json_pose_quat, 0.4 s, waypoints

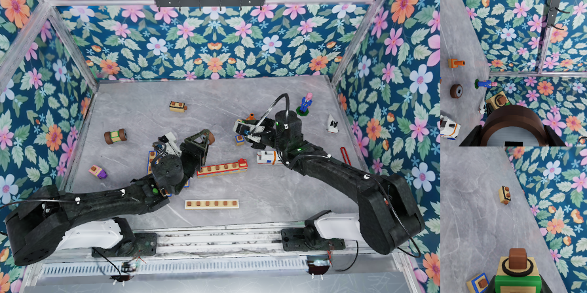R 336 -91 199, 67 64 -37, 68 -32 66, 32. L 264 38 240, 87 -49 -5, 3 -6 100, 52. Camera -148 10 877, 51 -2 -86, -3 -100 1
{"right": {"position": [0.336, -0.091, 0.199], "rotation": [0.006, 0.590, 0.582, 0.560], "gripper": 0.032}, "left": {"position": [0.264, 0.038, 0.240], "rotation": [0.588, 0.633, 0.354, 0.359], "gripper": 0.052}}

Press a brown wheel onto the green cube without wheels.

{"right": {"position": [0.330, -0.053, 0.236], "rotation": [0.073, 0.396, 0.655, 0.640], "gripper": 0.000}, "left": {"position": [0.265, 0.037, 0.258], "rotation": [0.609, 0.613, 0.354, 0.358], "gripper": 0.011}}
